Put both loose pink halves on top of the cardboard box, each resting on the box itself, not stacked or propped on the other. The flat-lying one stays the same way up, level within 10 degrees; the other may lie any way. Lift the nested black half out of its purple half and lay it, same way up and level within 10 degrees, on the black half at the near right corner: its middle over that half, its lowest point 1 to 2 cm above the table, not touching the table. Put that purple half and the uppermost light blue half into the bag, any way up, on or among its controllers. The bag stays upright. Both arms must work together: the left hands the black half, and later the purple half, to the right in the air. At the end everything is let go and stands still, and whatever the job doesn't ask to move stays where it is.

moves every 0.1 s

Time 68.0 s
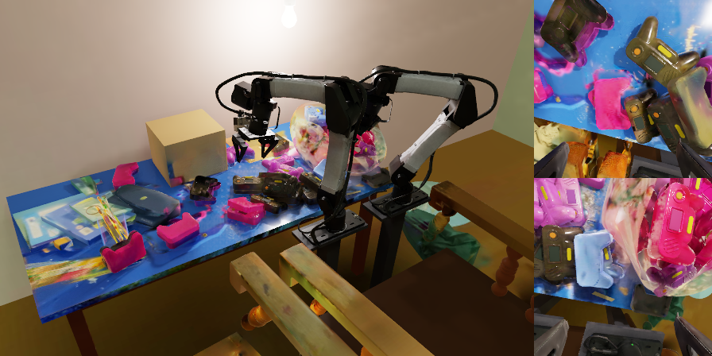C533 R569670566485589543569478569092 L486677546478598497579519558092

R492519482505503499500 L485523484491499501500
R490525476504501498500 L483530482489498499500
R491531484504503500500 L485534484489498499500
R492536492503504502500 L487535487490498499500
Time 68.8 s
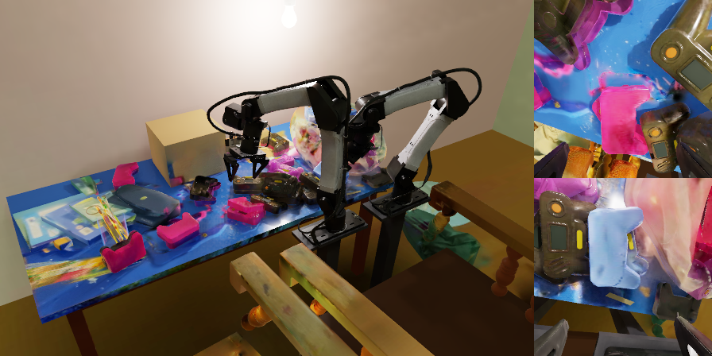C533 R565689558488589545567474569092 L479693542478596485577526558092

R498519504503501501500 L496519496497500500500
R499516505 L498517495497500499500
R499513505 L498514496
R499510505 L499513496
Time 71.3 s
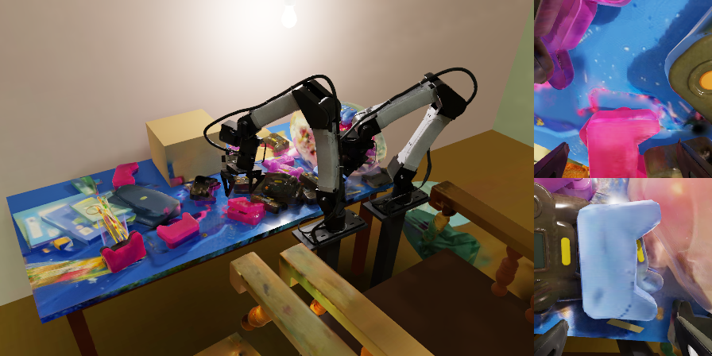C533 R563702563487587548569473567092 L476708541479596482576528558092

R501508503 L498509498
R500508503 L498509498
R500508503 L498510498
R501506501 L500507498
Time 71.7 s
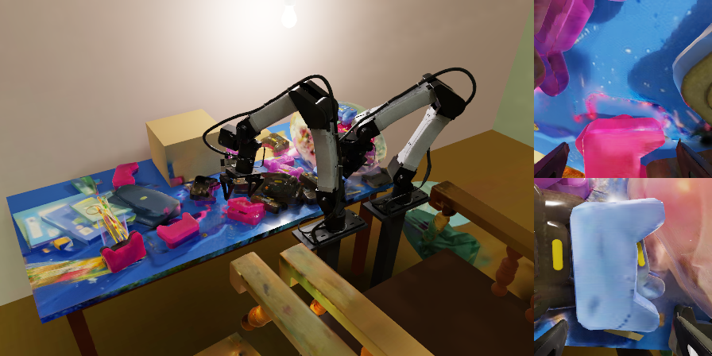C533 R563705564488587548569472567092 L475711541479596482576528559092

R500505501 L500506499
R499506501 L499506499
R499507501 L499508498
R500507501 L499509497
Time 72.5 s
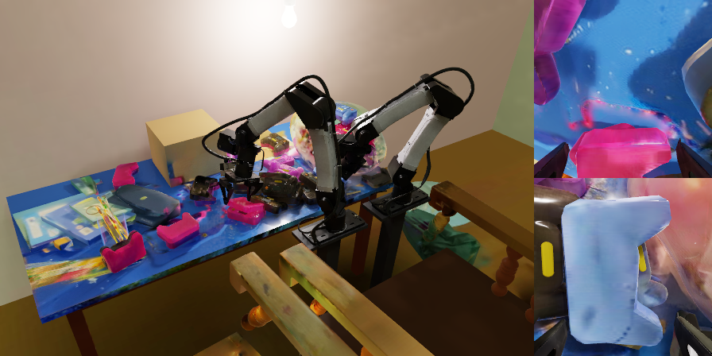C533 R563707566488587548568472568092 L474714540479596481576528559092

R500501498
R500501498
R500501498
R500501498
R499501498
hold
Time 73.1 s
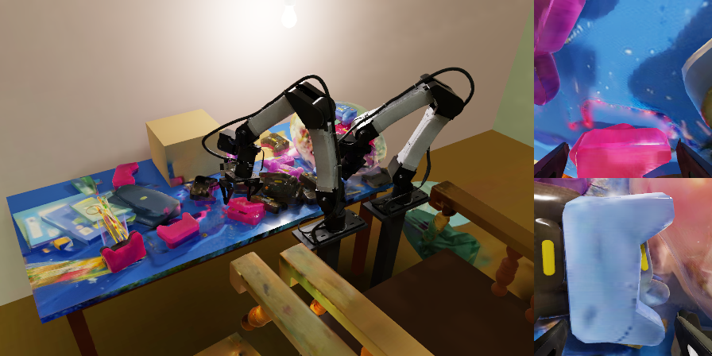C533 R563707565488587547568472568092 L474714540479596481576528559092

hold
hold
hold
R500500500500501500495 L500500500500499500495
R500499500500501500495 L500500500500499500495
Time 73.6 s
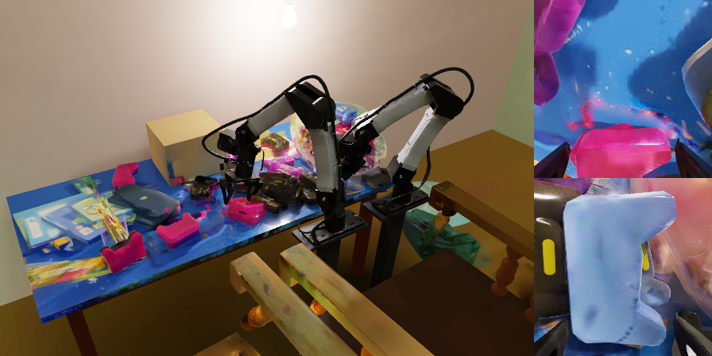C533 R563708565488587547568473568088 L474714540479596481576528559089

R500499500500500500493 L500499501500499500493
R500499500500500501493 L500499501500499500493
R500499500500500501493 L498495501501500500493
R500499500500500500493 L497491501501500500493
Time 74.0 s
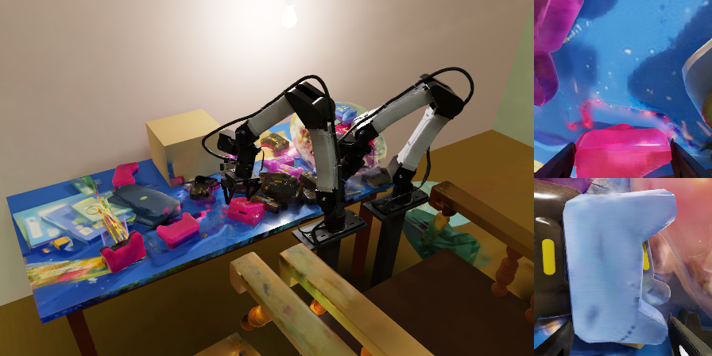C533 R563708565488587547568472568078 L474714540479596481576528559079

R499495498500500500493 L493481503501500500493
R499492497500500501493 L489472505501500501493
R497487495500501501495 L484461509504500504495
R495483494500501502495 L484454509506500505495
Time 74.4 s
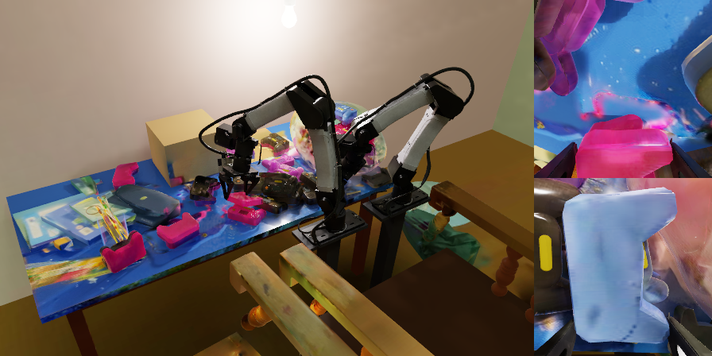C533 R564707565491588547567471568076 L473708540482596480576527559077

R491481493500500503506 L486449509508501505506
R490484495500500505500 L488458509507501506500
R491473493500501505500 L486449515514502509500
R494462490499502505500 L486441519520503511500
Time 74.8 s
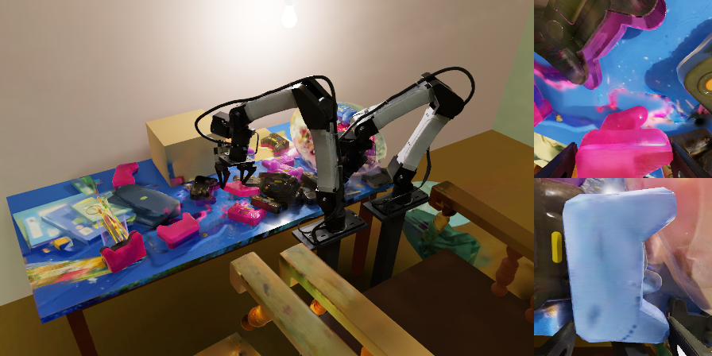C533 R565702563493588547566469568076 L470698542480597486575525561077

R492448493498504508500 L484431526525503513500
R493443497496506510500 L484426532528504514500
R495442500494507511500 L485430541528505512500
R498443502494507510500 L487435548528505511500
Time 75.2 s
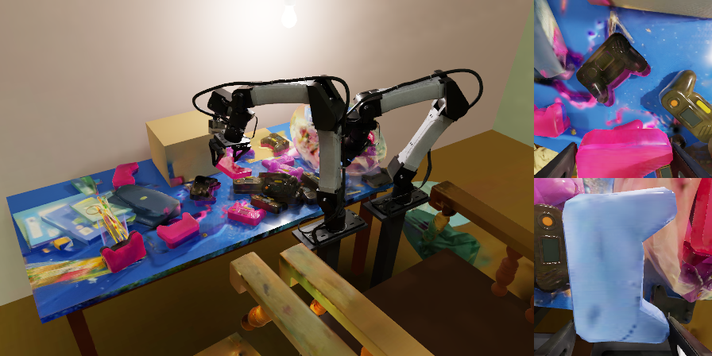C533 R565685562491589544571474566076 L464679550467594509574519565077

R503445508493508509500 L487440557527505511500
R506447512493508509500 L487444565527504510500
R509458516494505508500 L490452564524503508500
R510469517495502506500 L493464558520503505500
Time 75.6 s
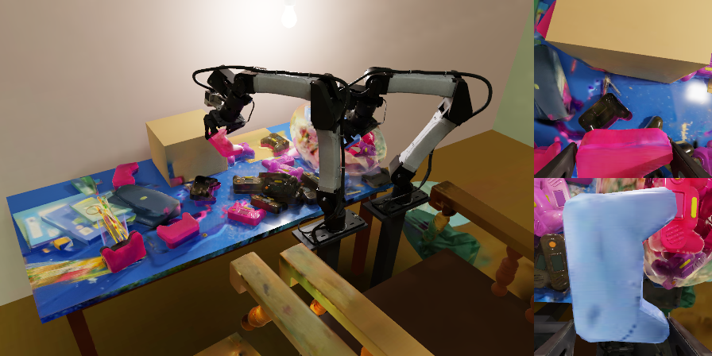C533 R569671568490591540580484558076 L458664566457584532574512566077

R513477518495500504500 L495474551517502503500
R509483512496498503500 L497479539513502502500
R510487513497496503500 L495478539512502502500
R512490517497496503500 L491476542512502503500
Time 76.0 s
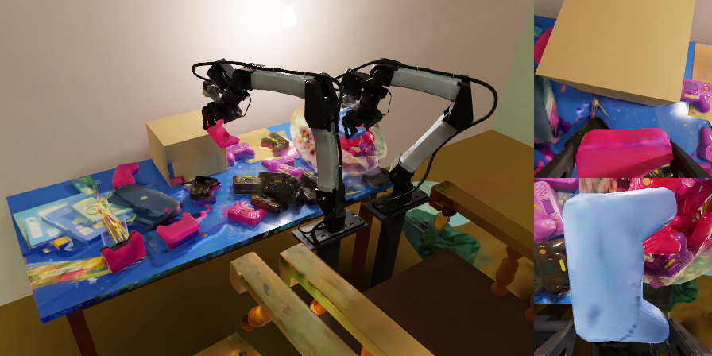C533 R574668574490593536583488554076 L455661578455579541574507567077

R515490522498497503500 L488474549513502504500
R508490515499495503500 L494479539510502503500
R507491515499494504500 L491484537508502502500
R508491519499495505500 L486486538507502502500
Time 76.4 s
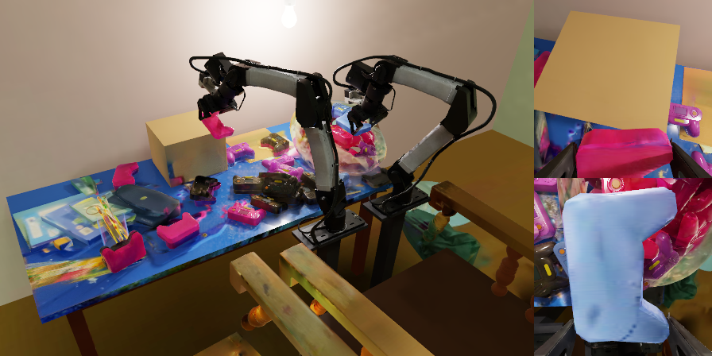C533 R580668580490594533585491551076 L449657588453575547574504567077

R511491524499496505500 L480487544507502502500
R506492516499494504500 L487490535506502501500
R505492518499493504500 L487493534505502500500
R506492523499494504500 L485492535504502500500
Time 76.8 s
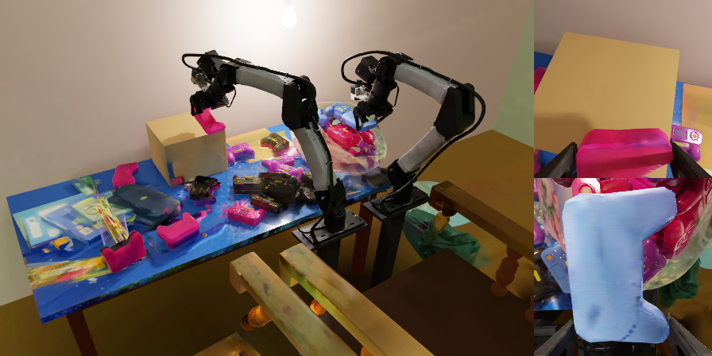C533 R585668587490595530587494549076 L442658598453573549574503567077

R510492528499496504500 L480493540504502501500
R512494531499496505500 L487504533503502500500
R513496534500496505500 L494511524503502501500
R509496528500494505500 L501507515
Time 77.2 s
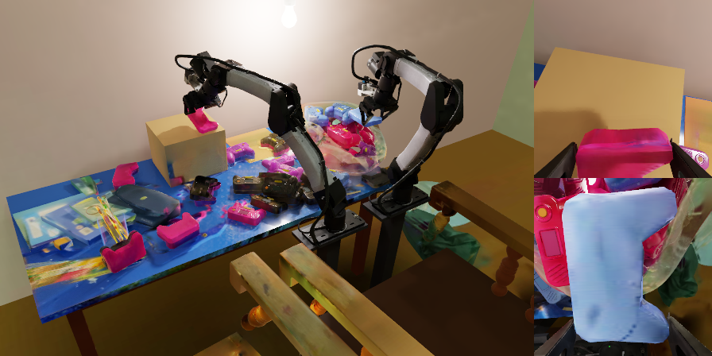C533 R592669597489596527589497545076 L435662606453572550574502567077

R503506523501493504500 L502506514
R498513520502494504500 L503509514
R497518515500495503500 L502509515
R498524506497496502500 L502516515
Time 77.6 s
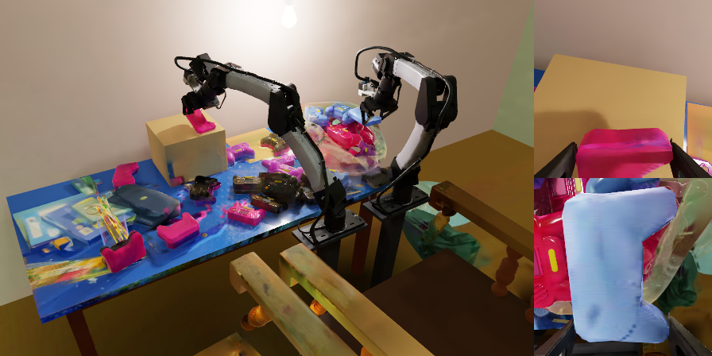C533 R594673604486595529588498548076 L434662608451570552574502567077

R497523503498497502500 L502521515
R496520500499497502500 L503524515499501497500
R496514499 L504525513498502496500
R496509499 L505526513498502496500
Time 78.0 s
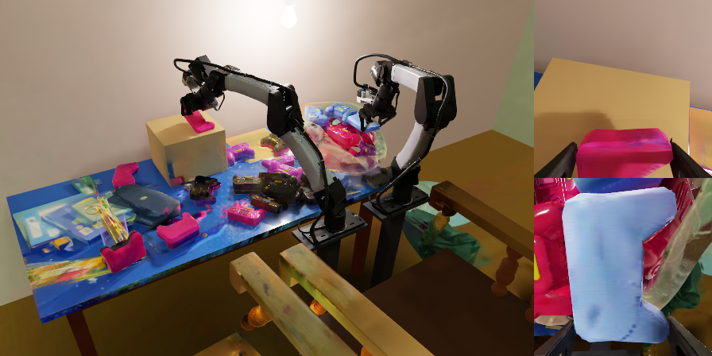C533 R593679605486595528587499549076 L432664609450569553574502567077

R496506499 L506526513498502496500
R497506499 L507526512498502496500
R497506499 L507526512498502496500
R497506499 L507526512498502496500
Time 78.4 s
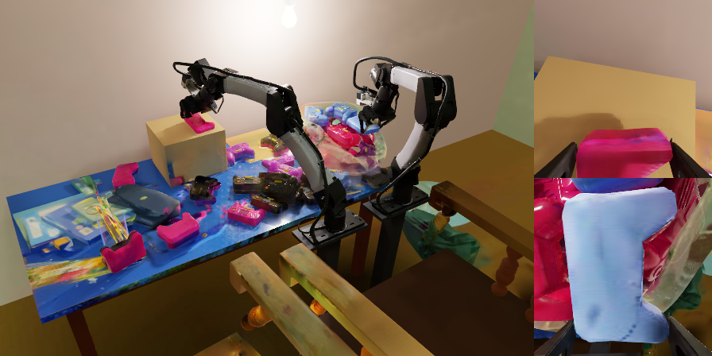C533 R593681605486595527587499549076 L431667610450569553574502567077

R497505499 L508526512498502496500
R497503499 L509523511498502496500
R497500499 L510520511498502496500
R497499499 L510518510499502496500
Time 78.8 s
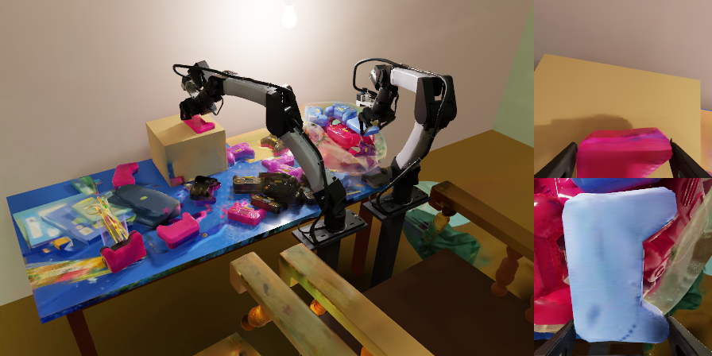C533 R593683605486595527587499549076 L430669611450569552574503567077

R497499499 L510518510499502496500
R497499499 L510517510499502496500
R497499500 L510514509499502496500
R498499500 L509512508499502496500
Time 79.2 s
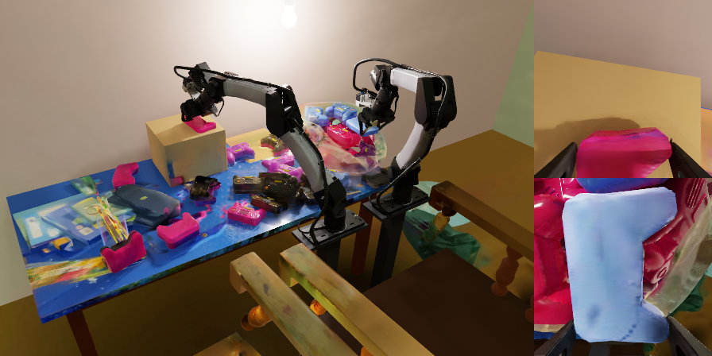C533 R593683605484595527587500550076 L432671612451570552575503567077

L506510506499501497500
L504506503
L501502501
hold
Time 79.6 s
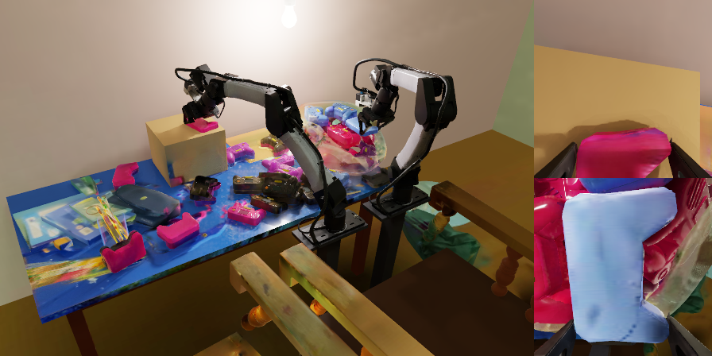C533 R592682604483595527586501550076 L433673613453571551575502566077

hold
L501498500
L501498500
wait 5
R501500500500501500516 L500498500500500500515
R500500500500501500516 L500498500500500500515
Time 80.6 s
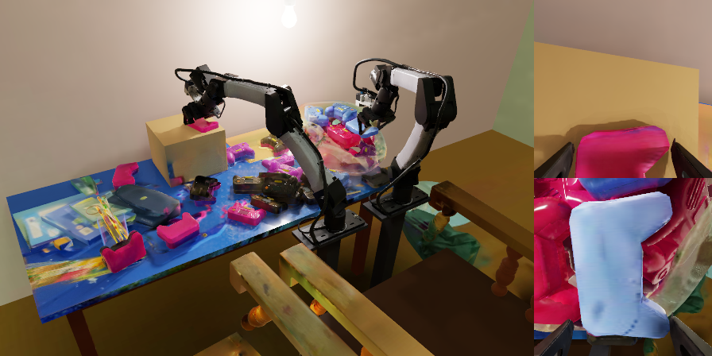C533 R593682605483595527586501550087 L434674613454572552575501566087

R500500500500501500509 L498496501501500501509
L497495500
L499490497
R500499500 L501484494
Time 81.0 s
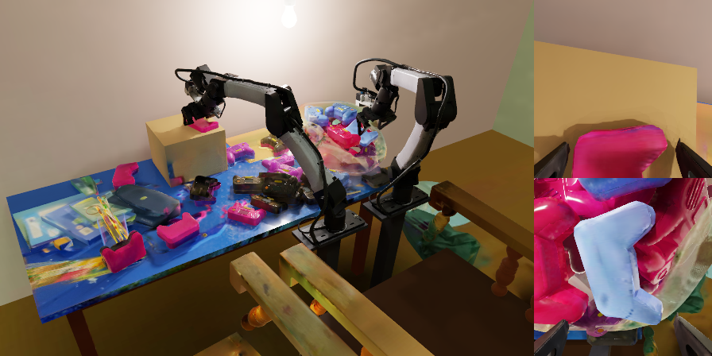C533 R593682605483595527586501550091 L434674613455573552575500566091

L506473488
L511460482
L513451479501500503500
R501496499 L517450471500500504500
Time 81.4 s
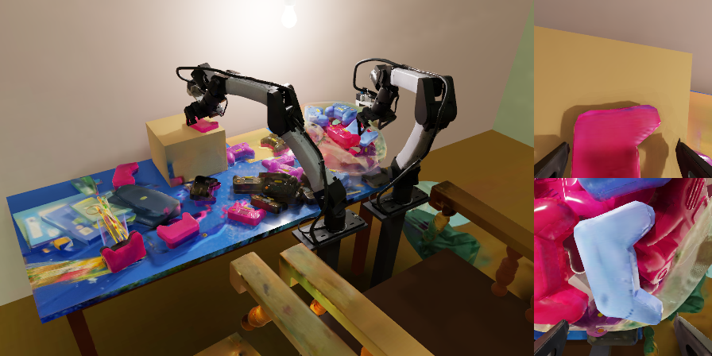C533 R593682605483595527587501550091 L438672610458576549575499566091

R501493498 L520452465500500504500
R502490497 L523458458498500503500
R502483497 L521465454497500503500
R502476499 L519472452496500503500
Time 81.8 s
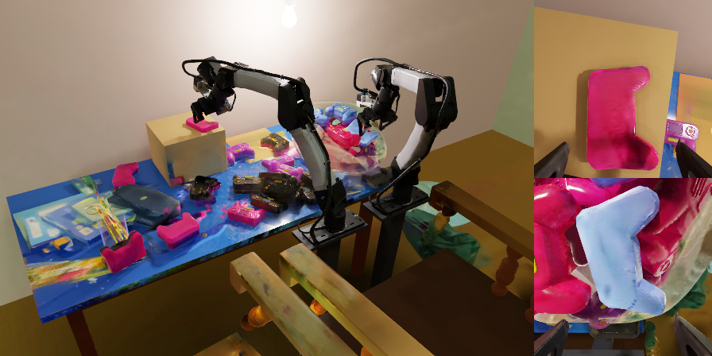C533 R593681602484596525587502550091 L446666599460579546575499566091

R502471501503501500500 L520477452495500502500
R502477502503501500500 L513478465496501503500
R501479502503505500500 L509481464496504504500
R500478500503508500500 L508485459495506504500
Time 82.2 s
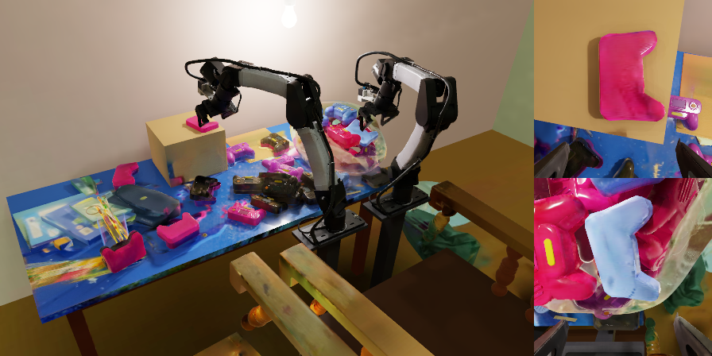C533 R593676601484595526588502548091 L452666589464584541576501565091

R499475500503510500500 L510489451493508502500
R496475500504512500500 L503490451494513504500
R495477500504513500500 L497492454494518505500
R496482500503511500500 L496492466496517506500
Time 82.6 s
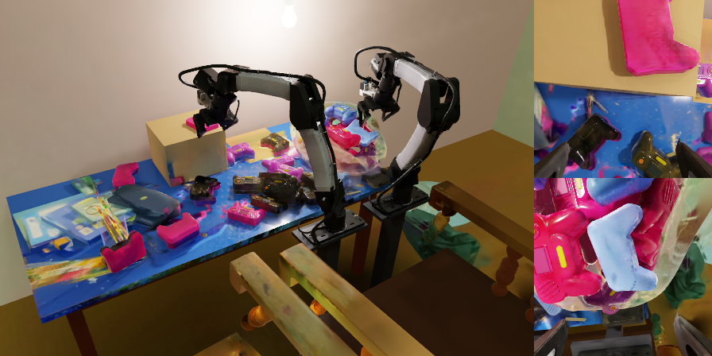C533 R592670600487595529592501538091 L452669574470588537582504557091

R497482501503513500500 L493496469496521506500
R496480500503514500500 L491502470495524506500
R495478500504516500500 L486507465494526505500
R495478501504518500500 L481512465494528505500
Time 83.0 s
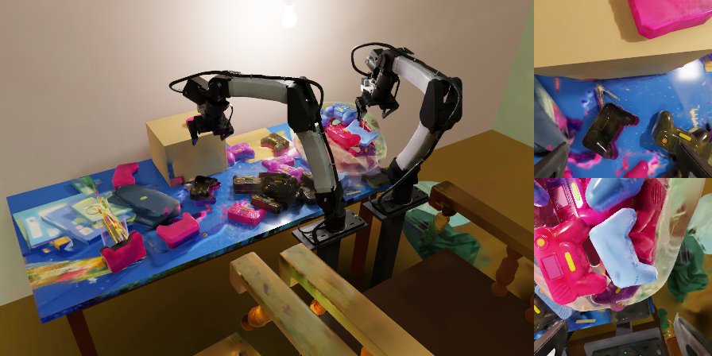C533 R591666599490594531596501526091 L449672564478590537592506540091

R496479501504519500500 L478514467494529505500
R496479501503519500500 L477512468494530507500
R496481501503518499500 L478514472495529508500
R496483503503517499500 L479517476496526508500
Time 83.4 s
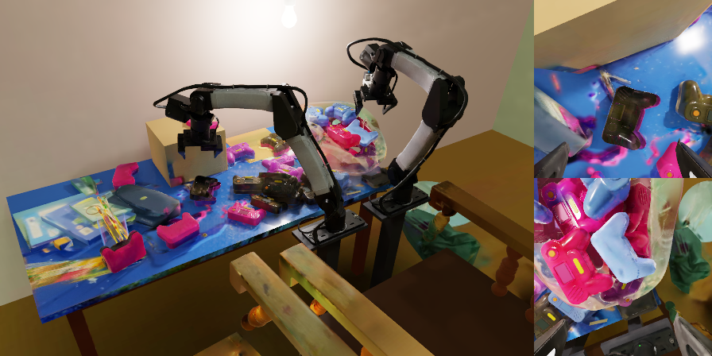C533 R589661597495594534599501511091 L443681554487593535599508515091

R498486503503515499500 L483518480497522506500
R500489504502511499500 L487517487499516505500
R500492504502506499500 L490514493500511505500
R500494505502503499500 L492511497501507505500
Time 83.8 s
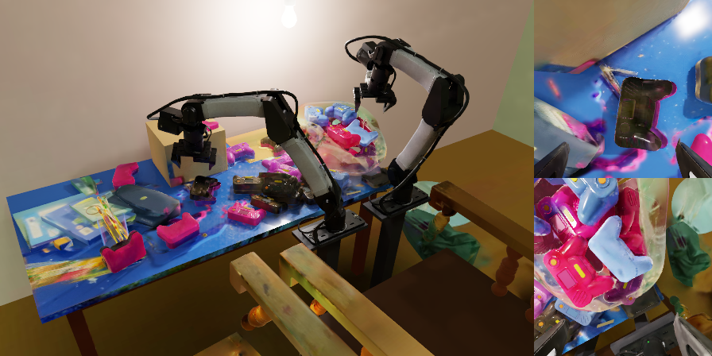C533 R589659597499593536600501500091 L440688551489593535599511500091

R499495504 L496513497500504502500
R499495504 L498513496500503501500
R499495504 L497511497
R499496503 L498510497
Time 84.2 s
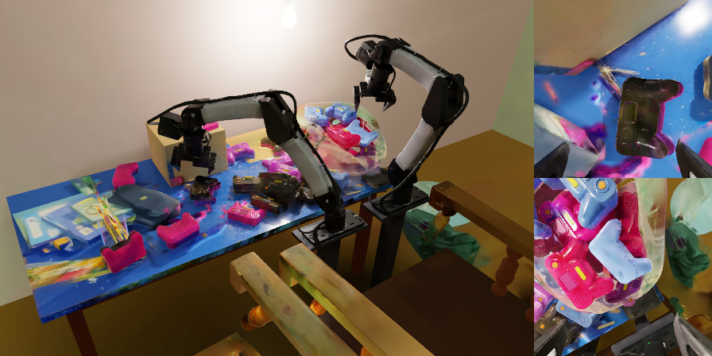C533 R588658598499593537600501499091 L439692552489593535599512498091

R500498501 L498509497
L498510497
L498510497
L498507497
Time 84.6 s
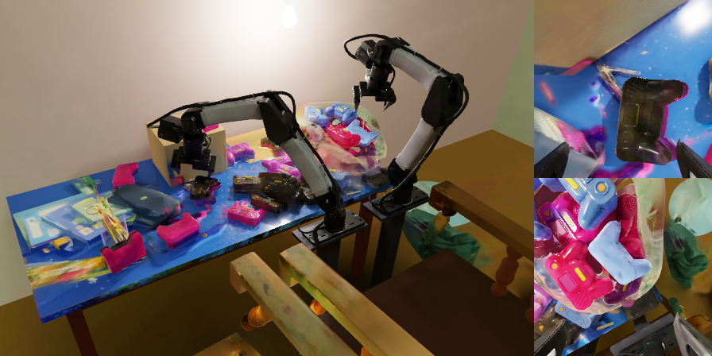C533 R589658598500593537600500499091 L439694552489593535599512498091

L499504497
L499502497
L499501497
L499500497
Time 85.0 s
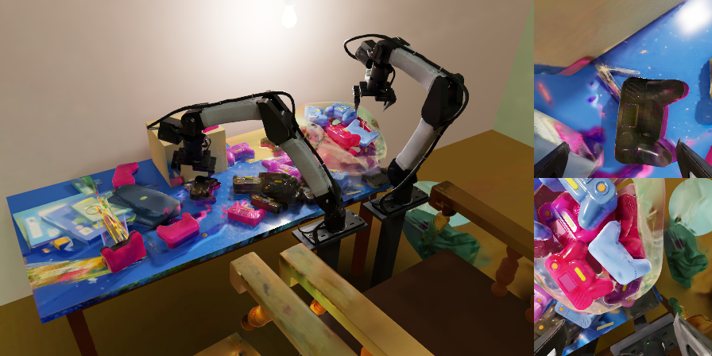C533 R589658598500593537600500500091 L439695552490593535599512498091

L498500497
L498500497
L499500497
L499500497
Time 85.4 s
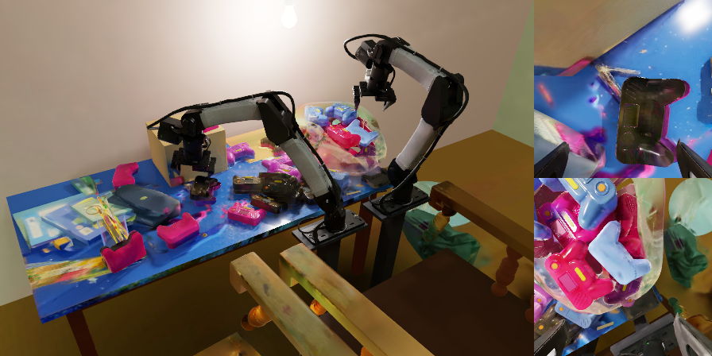C533 R589658598500593537600500500091 L439695551490593535599512497091

L499500498
hold
hold
hold
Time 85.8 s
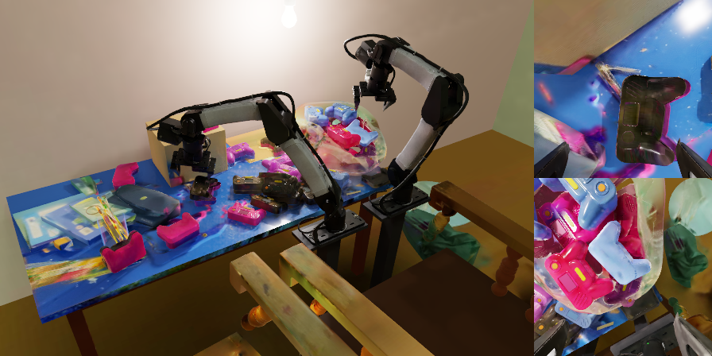C533 R589658598500593537600500500091 L439695551490593535599512497091

L499503502500500500460
L499507504500500500460
L499511505500500500460
L501514506499500499474
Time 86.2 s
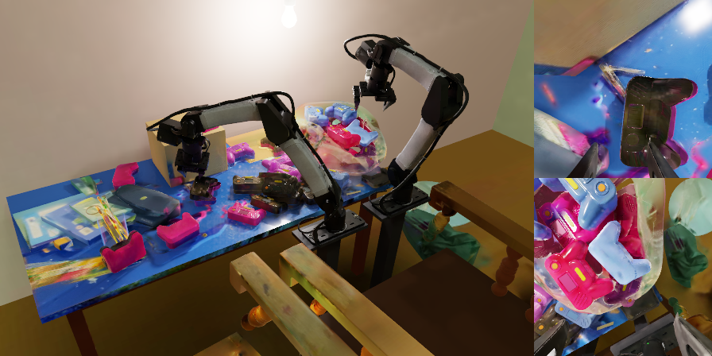C533 R589658598500593537600500500091 L437697551488592536599514497035

L502515508499500499486
L502515509
L502515509
L503516510
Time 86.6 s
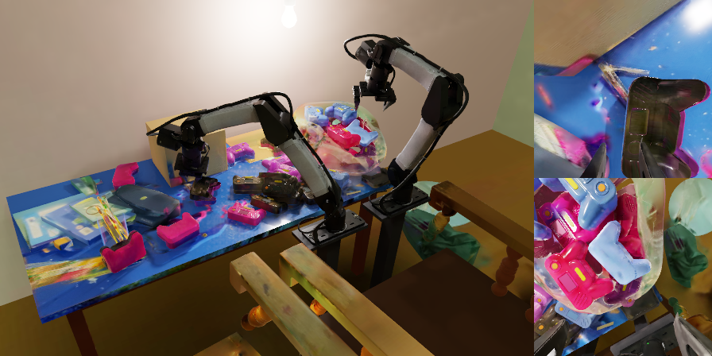C533 R589658598500593537600500500091 L436701552487592536599515497027

L503516511
L504515511
L503513510
L504512509
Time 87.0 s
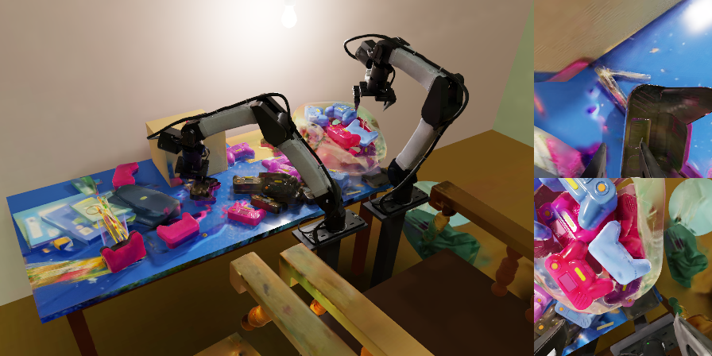C533 R589658598500593537600500500091 L436705554487592536599515497027

L503511509
L503512509
L503511508
L504508507
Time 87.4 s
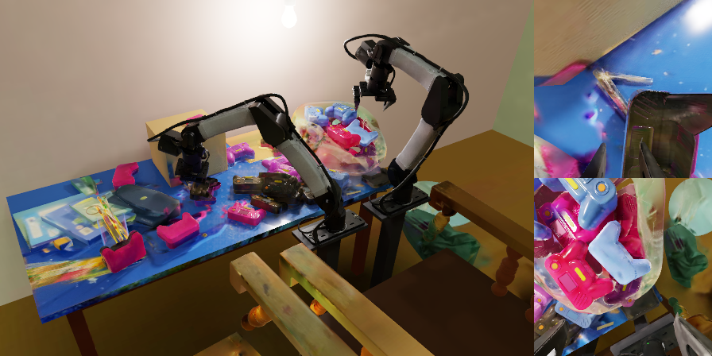C533 R589658598500593537600500500091 L436707555487592537599515497027

L504505506
L504503506
L504503506
L503503506
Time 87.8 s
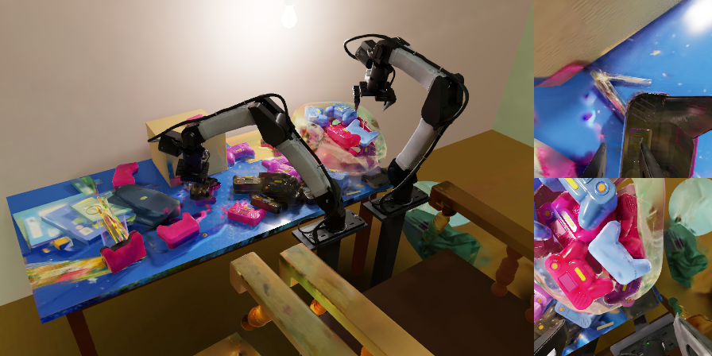C533 R589658598500593537600500500091 L436708555488592536599514497027

L502503504
L501502501
hold
hold
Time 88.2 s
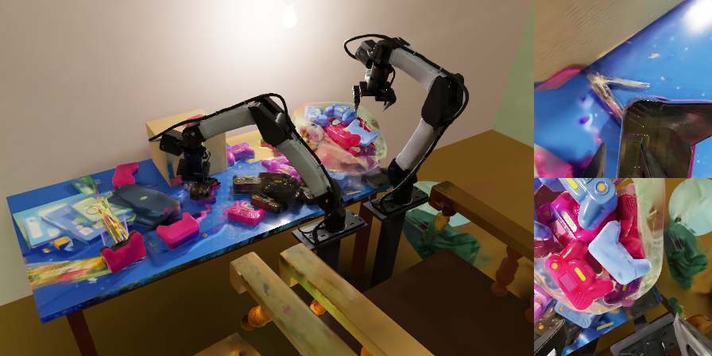C533 R589658598500593537600500500091 L437708556488593535599514497027

hold
hold
L500500500500500500495
L500500500500500500495
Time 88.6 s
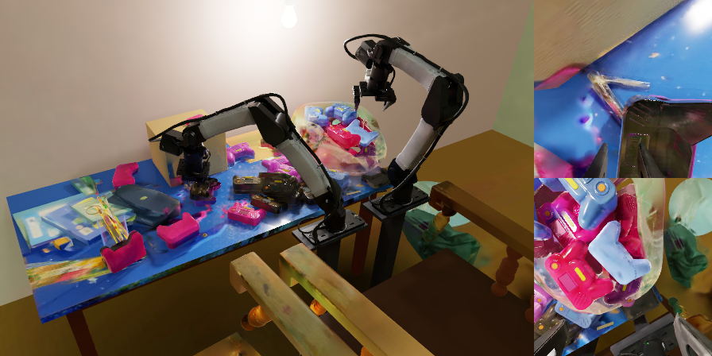C533 R589658598500593537600500500091 L437708556488593535599514497023

L500500501500500500494
L500500501500500500494
L501499499500500500494
L502499498500500500494
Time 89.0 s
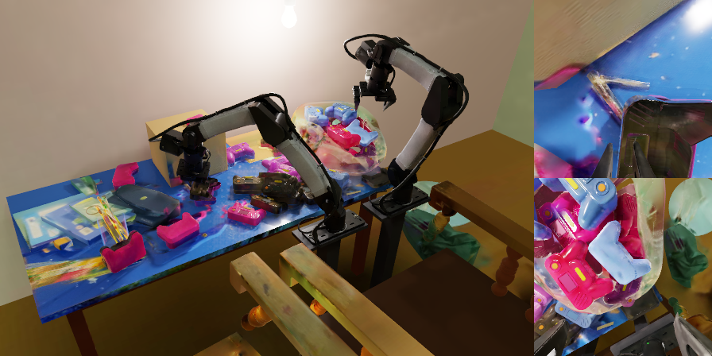C533 R589658598500593537600500500091 L437708556489593535599513497014

L505499493500500500494
L506497488500500501495
L508495484500500501495
L510494484500501500495
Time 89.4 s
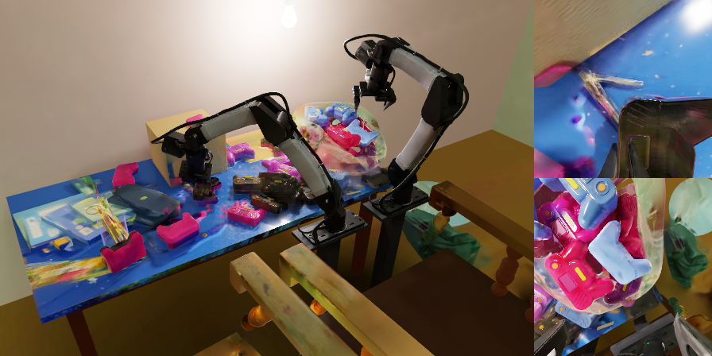C533 R589658598500593537600500500091 L439709555489593535599513497008

L508494482500501501495
L504494484499501501495
L504494484499500501495
L503494483499500502507
